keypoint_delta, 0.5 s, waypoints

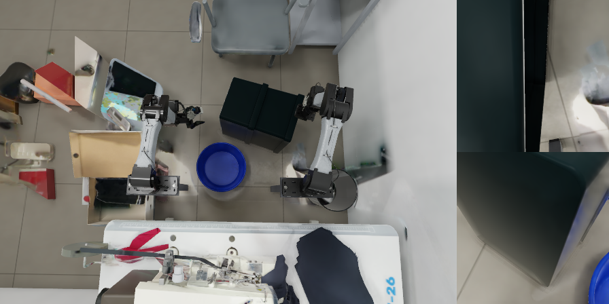R -157 1320 418, 80 55 24, 29 -1 -96, 66. L 396 1282 407, -9 100 4, 94 9 -31, 0. Camera 1705, 0 99 16, 100 0 0

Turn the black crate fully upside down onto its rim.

R500500500499499505501499496 L466514506480498500480495500
